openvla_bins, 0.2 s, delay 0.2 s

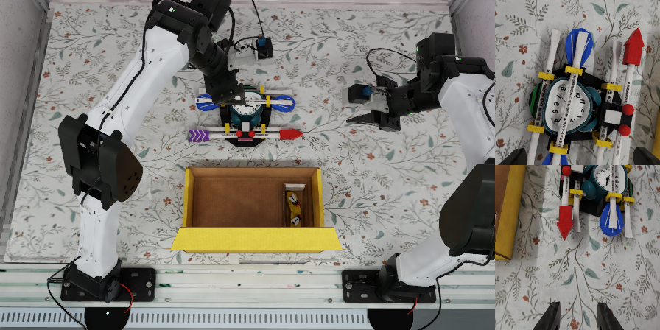R 224 -111 799, -67 11 73, -1 -99 15, 32. L -20 -172 802, 45 24 86, 18 92 -35, 76. Camera 867, 1 -31 -95

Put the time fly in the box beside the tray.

128 128 128 128 128 128 88 128 128 134 130 129 132 235
